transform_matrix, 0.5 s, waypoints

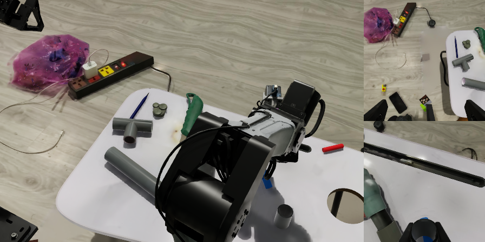R 388 -219 76, 49 24 -84, 40 -92 -3, 27. L 276 273 307, 50 -1 -87, 0 -100 2, 95. Camera -207 -337 817, 59 31 -75, 47 -88 0
right matrix: 0.775 0.398 0.491 0.388 0.320 -0.917 0.238 -0.219 0.545 -0.028 -0.838 0.076; gripper: 0.027
left matrix: 0.865 -0.001 0.501 0.276 0.007 -1.000 -0.015 0.273 0.501 0.016 -0.865 0.307; gripper: 0.095

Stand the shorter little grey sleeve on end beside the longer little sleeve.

right matrix: 0.377 0.289 0.880 0.317 0.110 -0.957 0.267 -0.363 0.920 -0.003 -0.393 0.067; gripper: 0.000
left matrix: 0.865 -0.001 0.501 0.276 0.007 -1.000 -0.015 0.273 0.501 0.017 -0.865 0.307
